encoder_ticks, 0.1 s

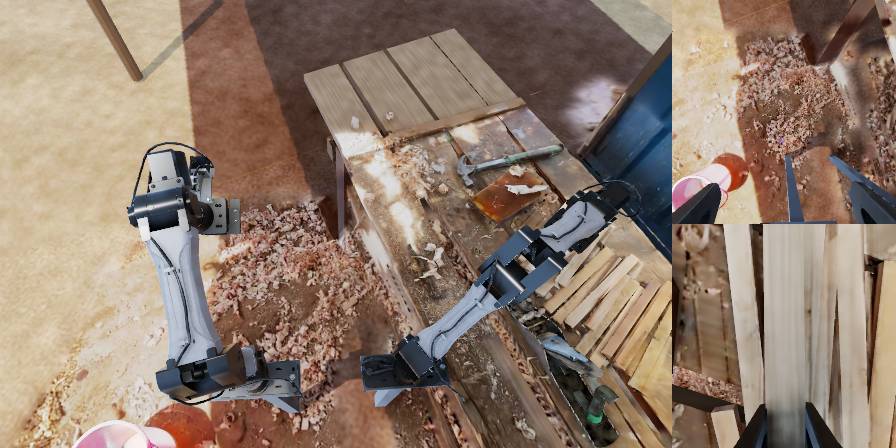R joints -58 130 116 -55 -2 -5, 287 -623 79, 22 -27 -94, -80 -60 -1, 25. L joints 12 77 100 -85 7 11, 274 218 303, 46 -2 -89, -2 -100 1, 92. Camera -142 -24 984, 49 -1 -87, -6 -100 -2
1387,3525,3363,1427,2025,1991,25,2184,2920,3182,1078,2133,2177,92

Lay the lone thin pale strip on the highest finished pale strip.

1381,3539,3358,1496,2039,2009,10,2184,2920,3182,1078,2133,2177,92
